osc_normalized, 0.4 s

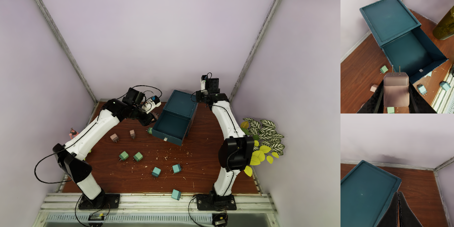R 533 -251 291, 79 7 -61, 10 -100 0, 0. L 355 36 285, 39 -49 -78, -79 -62 0, 40. Camera -113 -58 898, 63 0 -77, 1 -100 1

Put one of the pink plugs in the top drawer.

[0.000, 0.000, 0.000, 0.000, 0.000, 0.000, 1.00, -0.006, -0.589, -0.164, -0.075, -0.074, -0.019, 1.00]
